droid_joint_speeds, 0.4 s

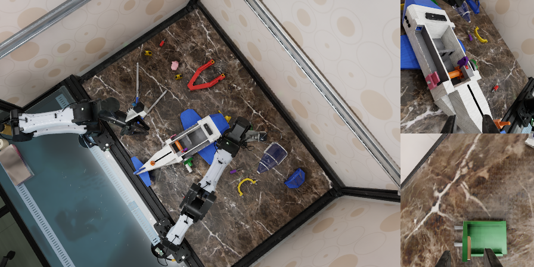R joints 24 134 106 -24 14 60, 560 -109 72, 63 2 -78, -53 -72 -44, 31. L joints -25 37 28 -22 30 -24, 194 125 204, 47 -76 -45, -50 -65 57, 24. Camera 262 -157 1346, 9 12 -99, 81 -59 0

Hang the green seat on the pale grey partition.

[0.00, 0.00, 0.00, 0.01, 0.00, 0.00, 0.66, 0.00, 0.00, 0.00, 0.00, 0.00, 0.00, 0.75]
